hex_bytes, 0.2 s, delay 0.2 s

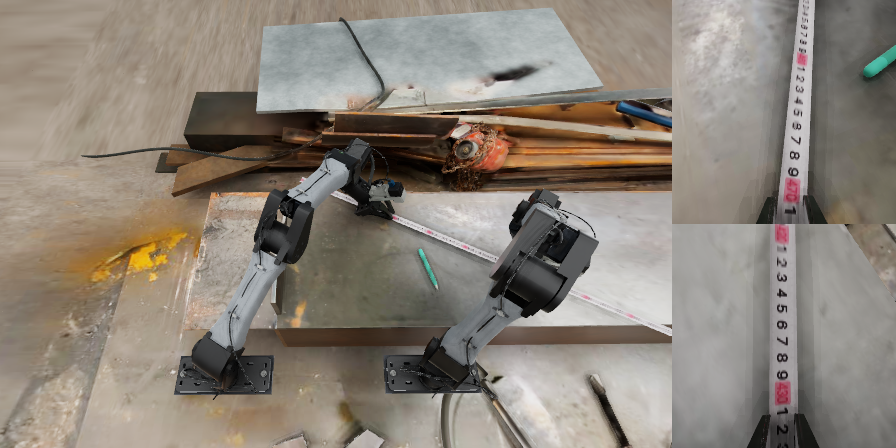R 509 836 325, 50 83 -27, -46 -1 -89, 15. L 157 851 507, 75 60 -29, -36 0 -93, 17. Camera 871, 1 87 49, 100 -1 0

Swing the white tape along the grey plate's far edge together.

8056AF8108517F8778FFF8107AB8068818077BBDC0
